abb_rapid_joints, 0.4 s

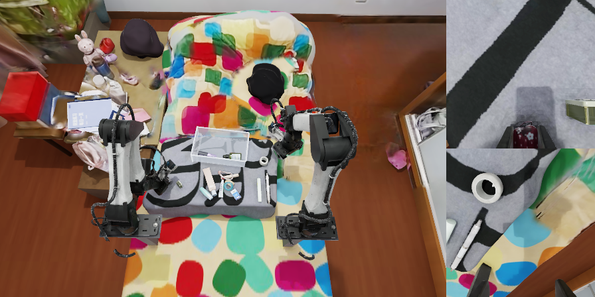R joints 7 114 60 -37 0 -28, 315 -272 132, -1 0 -100, 57 -82 0, 53. L joints -3 140 15 62 22 37, 230 233 24, 39 -40 -83, -71 -70 1, 19. Camera -188 -24 1132, 47 1 -88, 1 -100 -1
T_ROB_R: MoveAbsJ [7.1,113.9,60.3,-37.0,0.3,-27.5], vmax, fine, tool0;
T_ROB_R: g_MoveTo 53.5;
T_ROB_L: MoveAbsJ [-3.3,140.1,15.0,62.0,22.2,36.6], vmax, fine, tool0;
T_ROB_L: g_MoveTo 19.3;

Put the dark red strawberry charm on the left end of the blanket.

T_ROB_R: g_MoveTo 54.4;
T_ROB_L: MoveAbsJ [-3.3,140.1,15.0,62.2,22.2,36.7], vmax, fine, tool0;
T_ROB_L: g_MoveTo 34.3;
